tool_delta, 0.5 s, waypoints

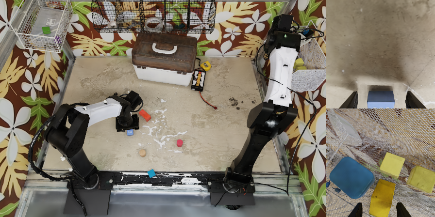R 487 617 562, 66 69 28, 41 -2 -91, 42. L -183 906 386, 0 100 -1, 99 0 12, 54. Camera 925, -2 87 48, 100 2 0

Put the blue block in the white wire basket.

R503501495500502500502 L499499502500500500496
